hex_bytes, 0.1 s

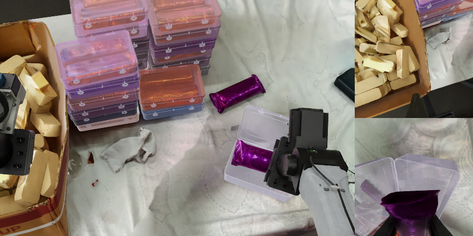R 215 838 413, -3 89 45, -32 42 -85, 42. L -259 631 335, 5 89 45, 100 0 -10, 0. Camera 929, 0 84 54, 100 0 0

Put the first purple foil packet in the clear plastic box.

80080E81280B8038069CC800800800800800800FFF
